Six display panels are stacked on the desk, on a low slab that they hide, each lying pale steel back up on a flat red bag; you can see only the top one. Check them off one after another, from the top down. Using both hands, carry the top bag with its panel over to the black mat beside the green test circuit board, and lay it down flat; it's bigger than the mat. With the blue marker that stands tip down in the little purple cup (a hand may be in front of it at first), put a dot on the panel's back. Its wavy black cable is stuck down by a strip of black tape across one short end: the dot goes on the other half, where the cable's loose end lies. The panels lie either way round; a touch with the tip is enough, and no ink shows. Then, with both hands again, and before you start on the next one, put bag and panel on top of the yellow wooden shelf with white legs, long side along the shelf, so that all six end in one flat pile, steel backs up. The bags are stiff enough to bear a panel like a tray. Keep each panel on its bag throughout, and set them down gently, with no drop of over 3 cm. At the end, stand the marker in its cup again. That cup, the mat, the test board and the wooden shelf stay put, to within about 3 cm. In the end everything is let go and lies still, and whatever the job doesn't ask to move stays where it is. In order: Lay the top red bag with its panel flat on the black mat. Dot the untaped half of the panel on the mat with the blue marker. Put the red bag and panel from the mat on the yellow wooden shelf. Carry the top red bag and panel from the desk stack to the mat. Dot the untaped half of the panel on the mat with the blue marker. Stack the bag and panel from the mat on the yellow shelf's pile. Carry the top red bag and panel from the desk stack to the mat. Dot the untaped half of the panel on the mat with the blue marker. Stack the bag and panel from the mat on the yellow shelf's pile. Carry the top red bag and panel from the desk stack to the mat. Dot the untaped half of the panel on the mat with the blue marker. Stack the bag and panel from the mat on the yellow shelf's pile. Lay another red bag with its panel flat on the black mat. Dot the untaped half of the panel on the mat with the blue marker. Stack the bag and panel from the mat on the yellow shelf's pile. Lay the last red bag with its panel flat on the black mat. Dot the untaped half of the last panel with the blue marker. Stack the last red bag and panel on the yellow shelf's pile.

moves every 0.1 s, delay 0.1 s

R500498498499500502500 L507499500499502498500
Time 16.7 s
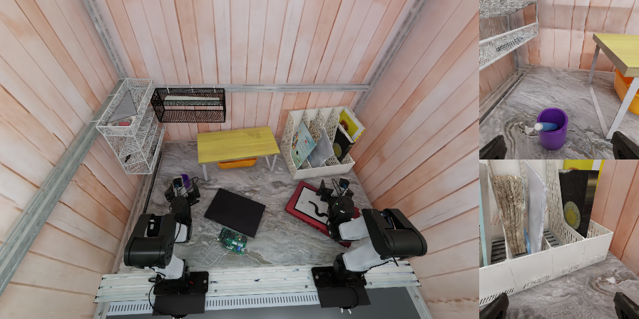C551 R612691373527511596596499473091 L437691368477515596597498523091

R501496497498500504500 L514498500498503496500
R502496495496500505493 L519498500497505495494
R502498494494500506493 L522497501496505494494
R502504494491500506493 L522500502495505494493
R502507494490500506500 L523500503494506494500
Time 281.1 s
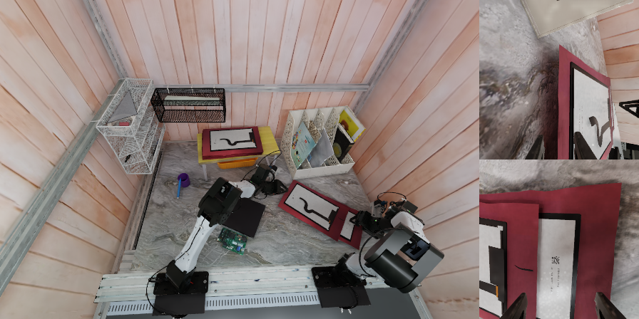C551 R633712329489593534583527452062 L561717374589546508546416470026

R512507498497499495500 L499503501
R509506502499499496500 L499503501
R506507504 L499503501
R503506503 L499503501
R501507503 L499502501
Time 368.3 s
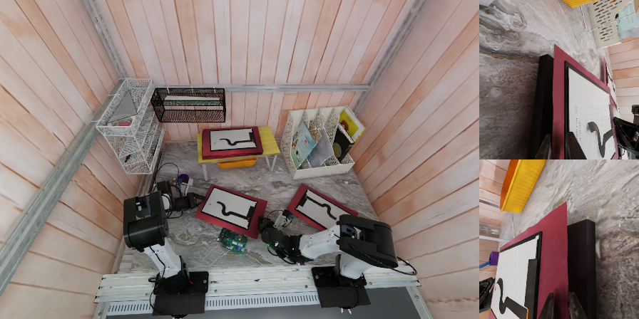C551 R526709337467546582560578481013 L462708357580543541553417483014

R489465515498483498500 L494465506494490498500
R488464522497481499500 L492464507494487499500
R486464524497480500500 L491466508493486499500
R485465524497480500500 L492467508493486499500
R485464524497479500500 L492468508493486499500
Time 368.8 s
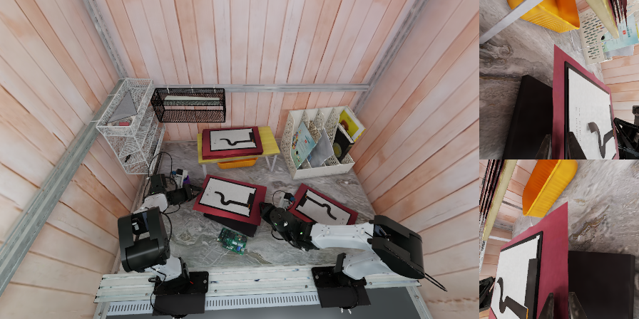C551 R525692349457545578562578489013 L460691361574543552555417489014

R485463524497479500500 L491467509494485499500
R485461524497479501500 L492466509494485499500
R485460525498480501500 L493465509495485499500
R486460525498480501500 L493465510495485499500
R486463527497481502500 L494468512495485499500
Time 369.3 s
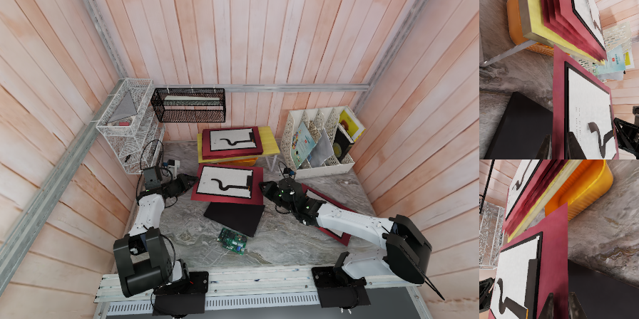C551 R524674363446545571563577500013 L457673364565542563556417498014

R487468529497483502500 L494472514495486500500
R488476530496485502500 L496480518495488500500
R489481531496486502500 L497484521495489500500
R490489522497489502500 L498492518496491500500
R492495524497491502500 L500498524496494500500
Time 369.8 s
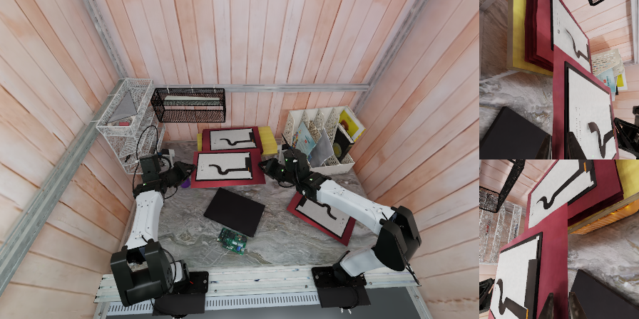C551 R522661378437545563563577508013 L456660370556542571556417506014

R496501529496493502500 L502504530496496500500
R495502531496494502500 L502504532497497500500
R496505534497494502500 L503507537498497500500
R498506536498495502500 L505508541
R499507535499496502500 L505508541
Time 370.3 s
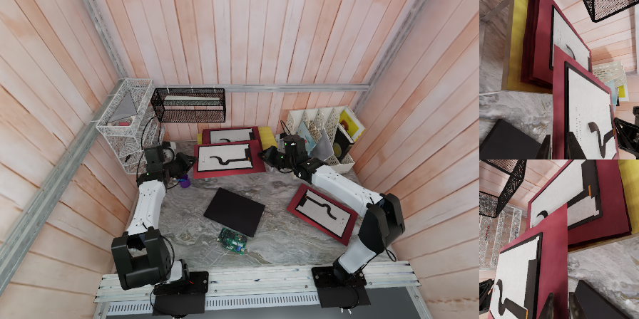C551 R523662391436547560563577507013 L456660381554545571555417510014

R499508537499497502500 L506510544501500501500
R499509539499497502500 L506510545
R499508537500497502500 L506509543
R500509538500497502500 L507510544
R500510539499497502500 L508511544
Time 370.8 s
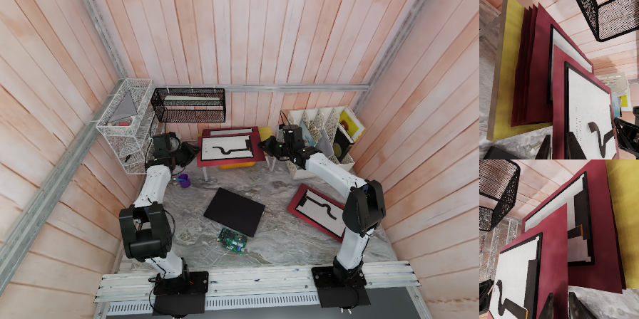C551 R524664406436548560563577507013 L457663396554545571555417510014

R499509532499497502500 L507510537
R500511530499498502500 L507511536502501501500
R500512527498498502500 L507512533
R500510527498498502500 L507511532
R499512523498498502500 L506512528
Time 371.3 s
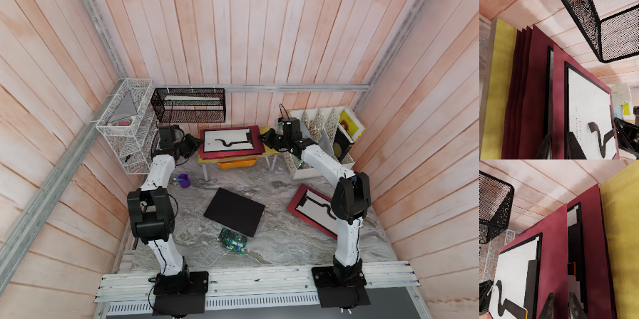C551 R525665419436547561563577508013 L458664409554544572556417509014

R498513519497498503500 L506513523
R498513517497498503500 L505512522
R498513515497498503500 L505512520
R498512510497498502500 L505512515
R498513508496498502500 L505512513
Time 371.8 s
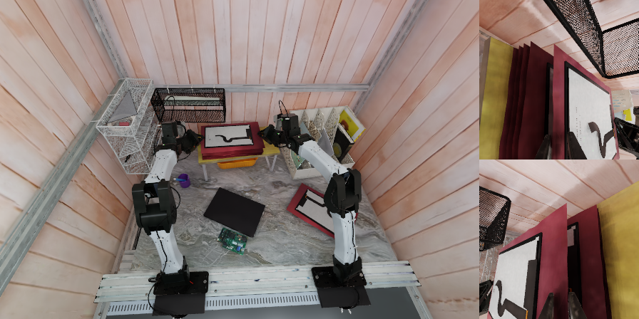C551 R525666425436546561563577508013 L458665415554544572556417508014

R497513509496498502500 L504512513
R497514510496498503500 L504513515
R497516510496498503500 L504514515
R497517508496498503500 L504515513
R497515506496498503500 L504513510
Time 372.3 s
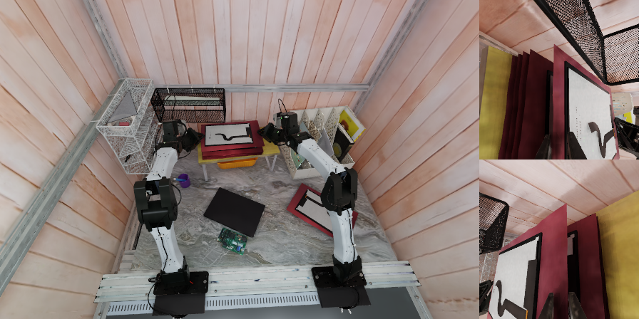C551 R524667428436546561564577508013 L458666418554543572556417508014

R497513503496498503500 L504512508
R497512502496498503500 L504510507
R497512502496498503500 L504510507
R497512502496498503500 L504510507
R498511501496499502500 L505511507
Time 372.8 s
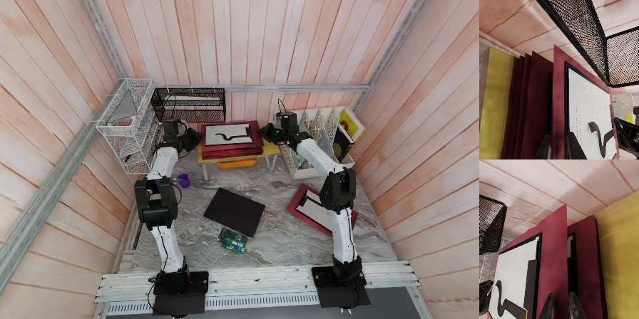C551 R524668429436547561563577508013 L458667419553544572556417509014

R498509500497499502500 L504508505
R497504499498499502500 L504503504
R498498499 L502498503
R498497499 L502497502
R498497499 L501497502
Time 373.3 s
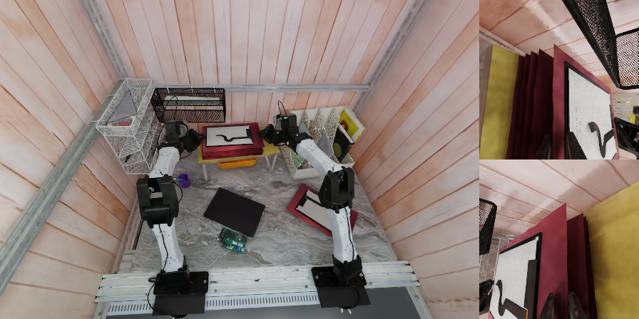C551 R525671430435548559563578505013 L458669420554545571556418510014

R498497499 L501498501
R498497499 L501498501
R498498499
R498498498
R498498498
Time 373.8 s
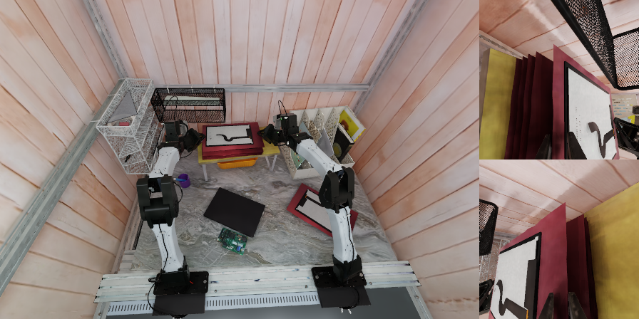C551 R525671430435547560562578506013 L458669420554544572556418509014

R498499498
R498499498
R499502498 L501503499
R501504498502500500500 L501506498502500500500
R501504498501500500514 L501506498501500500514
R501502497501500500513 L501506497500500499512
R502493498502501500508 L500501497500500498507
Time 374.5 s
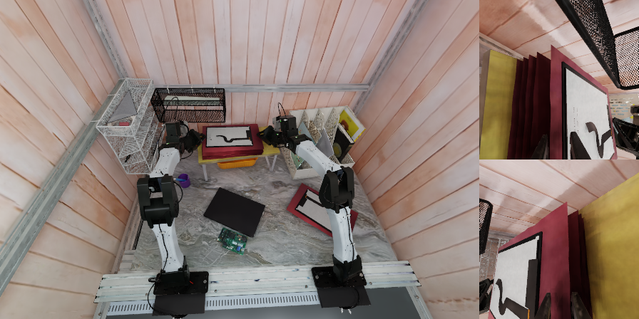C551 R524673430434546559561579506025 L459670421554543573558419506027

R504496498 L498502497
R504496498 L498504496497499498500
R504495498 L498506495496499498500
R509495498500500498500 L492505494496500498500
R514495499 L486504493497501498500
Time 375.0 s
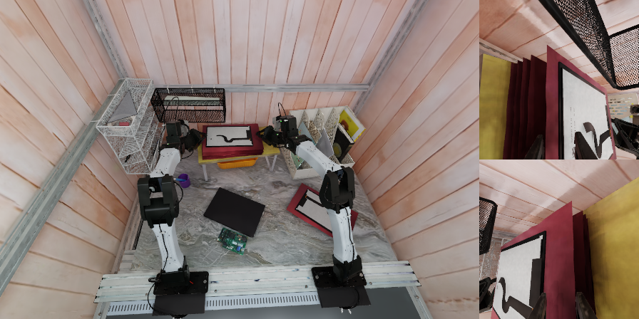C551 R524673430434546559561579506025 L459670421554542573558418505027

R520496501499499498500 L480503494496501498500
R525496502 L474503495496500499500
R525489495499501499500 L476495488496498500500
R526482487499503498500 L481484482497498500500
R523478475499503498500 L491477471498499501500
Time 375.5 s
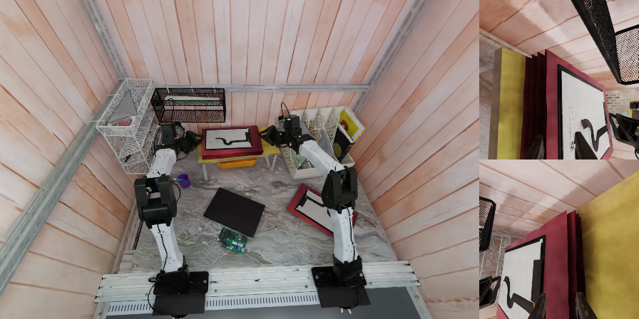C551 R529671428434547558561579505025 L455671418557543570556417506027

R520479468500504498500 L496472460499500501500
R520489468499505498500 L499478456499501501500
R519497472500507498500 L500487459498502501500
R518502475500508499500 L500498461497502501500
R518504474501509499500 L501504460496502501500
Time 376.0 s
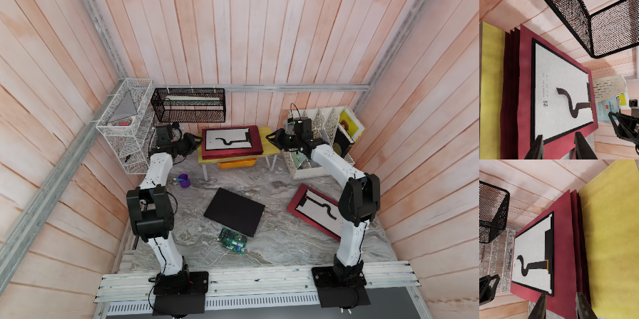C551 R536665412435549559561579502025 L459662404560542568556417501027

R518500472502509499500 L503503456496502502500
R518496471503509499500 L504498454498503502500
R519494470503510499500 L506497454499503502500
R520496469503510499500 L509499454498504502500
R517499480502509499500 L506502466497502501500
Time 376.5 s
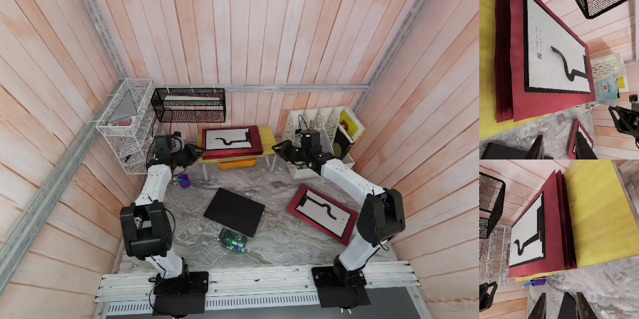C551 R542665396440548564562579498025 L463662388564543564557418498027

R519503481502508499500 L508505469496502501500
R522506479501509499500 L513509469495502501500
R521509479500508499500 L513510471495502501500
R524506479501508499500 L517509473495502501500
R526506479502508499500 L519510476495501502500
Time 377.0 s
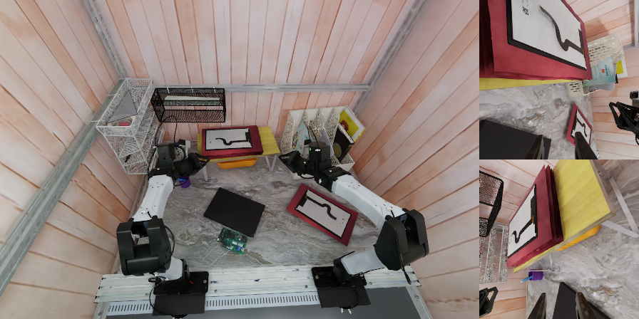C551 R548665384444547568561579496025 L469664378567543560557418496027

R527511479500508499500 L519512479495501502500
R530513480500508499500 L521514484495500502500
R534514482500509499500 L523515490496499502500
R537517482500509498500 L525517493496499502500
R537518482500508498500 L527516497497499502500
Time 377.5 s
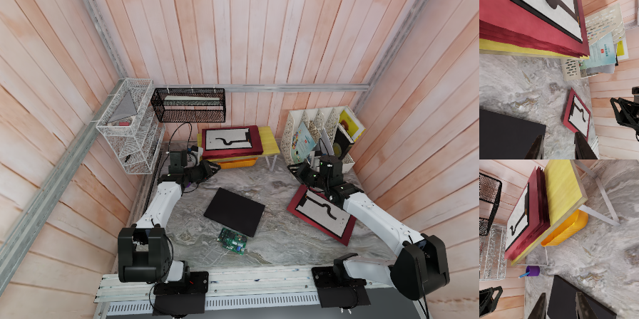C551 R557669372447546571560579493025 L483669370573546551556418492027

R537518483500508498500 L528515501498499503500
R537519483500507498500 L530518504499499503500
R528515488500505498500 L520519506497497503500
R527515488500504498500 L520523507496497503500
R529517485500503498500 L523522508497498503500
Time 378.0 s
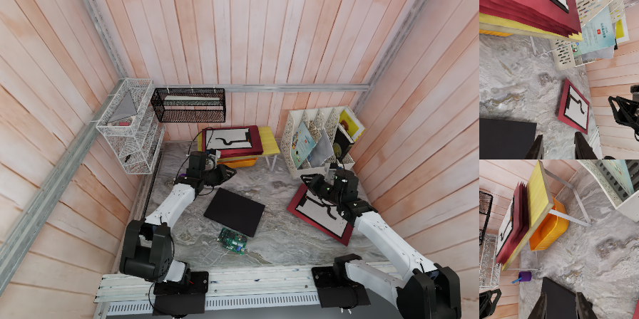C551 R570673365454545576559580489025 L498672369577545545556418486027

R534521481499504498500 L529524508497499503500
R526517485499503498500 L523520507497499502500
R524518484498502498500 L522518508498498502500
R527522482497503498500 L524515510499499502500
R531525480497504498500 L526515511500499502500
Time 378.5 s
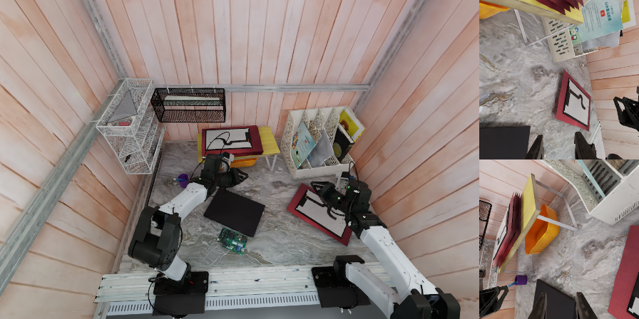C551 R582677359459542581558580488025 L511679368580546539556419483027

R531525478497504498500 L532515510500500502500
R530524478497503498500 L532513512500500502500
R522521483496501498500 L523508513
R520521482496501498500 L522508513500498502500
R522522481496501499500 L523510512500498502500
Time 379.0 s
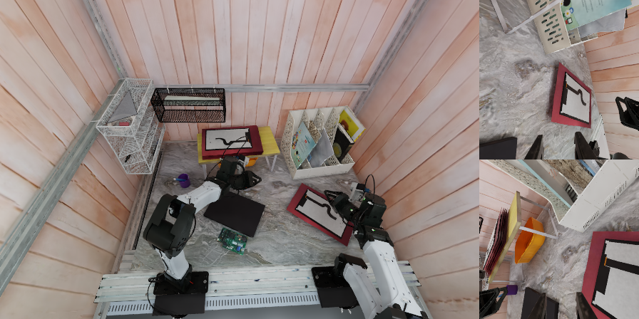C551 R594681352466541585559579485025 L525685368583547532554419477027

R527525478496502499500 L529513513500499502500
R527524478497502499500 L531516511499500502500
R523521478498500498500 L529516511499499502500
R521521478498500498500 L527515512499499502500
R522521478498500499500 L527514512499499503500
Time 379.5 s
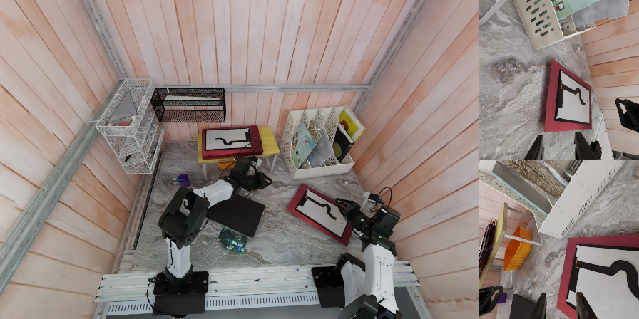C551 R608687345477542588560577479025 L540690368585546525552419473027

R521523479497500500500 L528514512499499503500
R520523479497500501500 L527515511499499503500
R518521480497500501500 L525517510499499503500
R517518480498500501500 L523519510498498503500
R517516482499500501500 L523518511498498503500
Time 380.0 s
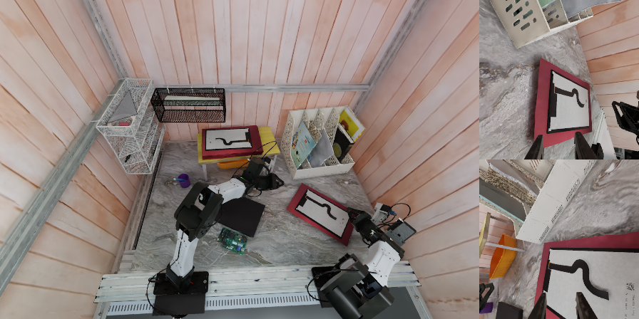C551 R620695338484545588559575472025 L553694369587546519550419468027

R517515482500501501500 L523520511498499503500
R518515483500501501500 L524522511499499503500
R517521484500502503500 L522531509498499504500
R515524485500503505500 L519536508498499505500
R510517490501502504500 L512531508498498504500
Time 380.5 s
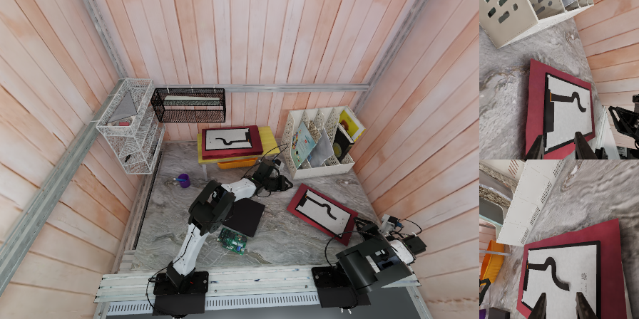C551 R629705331488548587553577465025 L564701369587547514548419466027

R508515493 L508528510499498504500
R505515495503501501500 L505523511500497503500
R505518494502501503500 L506522512501498502500
R503516495502502503500 L505522509500498502500
R501511496502501503500 L503519509500498503500
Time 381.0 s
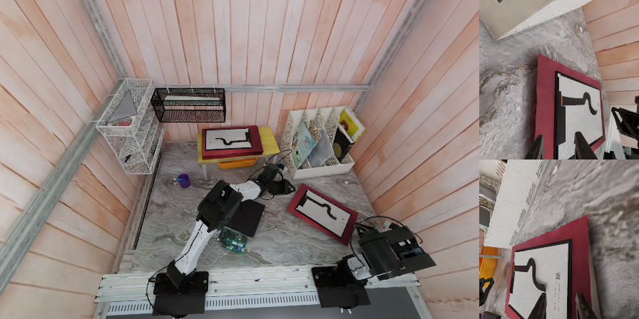C551 R633711329490548587553577464025 L568709370587548512549420466027

R500509497502501503500 L502516508500498503500
R499509497502501504500 L501513508501498502500
R499510496502502506500 L501514508500497502500
R498510496502502506500 L501516508500497503500
R498509496502502506500 L501518508499497503500
